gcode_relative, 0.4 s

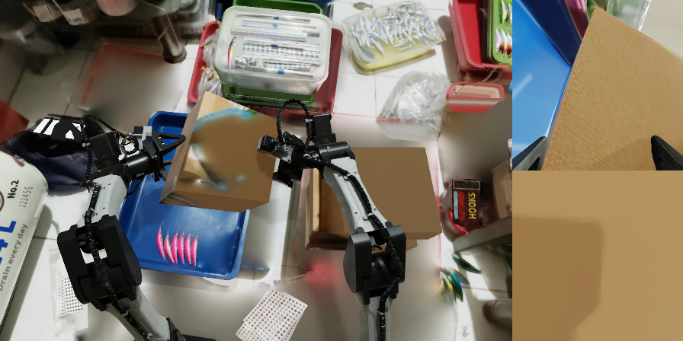R 496 51 90, 14 71 -69, 99 -9 10, 90. L 469 292 144, 60 -76 -25, 24 -13 96, 94. Camera 94 41 950, 39 5 -92, 14 -99 0

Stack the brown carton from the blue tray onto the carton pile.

T1 G91 G1 X0.5 Y-0.7 Z-0.4 A0.0 B0.0 C0.0 S89.9
T2 G91 G1 X-0.4 Y0.2 Z0.3
